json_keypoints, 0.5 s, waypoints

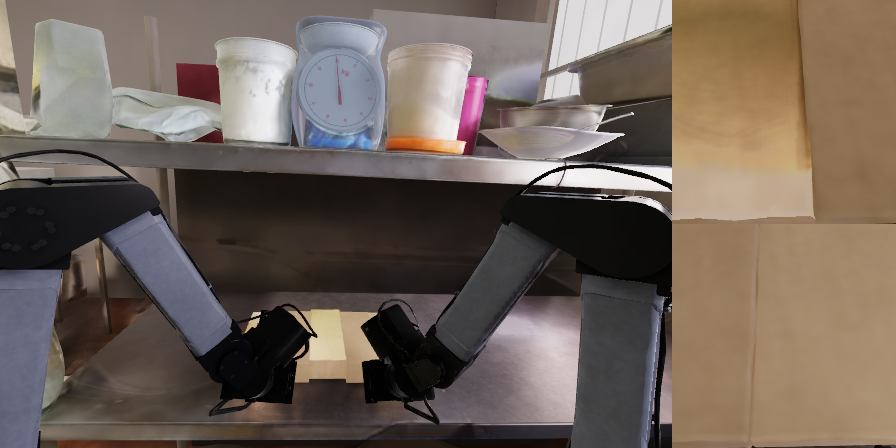R 310 -150 17, 77 -4 -64, 0 -100 6, 76. L 309 100 19, 77 4 -64, -1 -100 -7, 76. Camera -235 0 441, 98 -5 -20, -4 -100 4
{"right": {"points": [218.0, -144.5, 93.5, 310.1, -101.9, 13.6, 309.9, -197.3, 19.6]}, "left": {"points": [216.1, 95.2, 94.8, 308.2, 52.3, 15.0, 309.1, 147.7, 22.1]}}

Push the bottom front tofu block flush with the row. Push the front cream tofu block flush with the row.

{"right": {"points": [245.2, -132.0, 104.3, 343.1, -83.0, 35.4, 342.9, -179.5, 34.1]}, "left": {"points": [243.8, 79.3, 104.9, 342.2, 31.5, 35.9, 340.9, 127.8, 34.5]}}
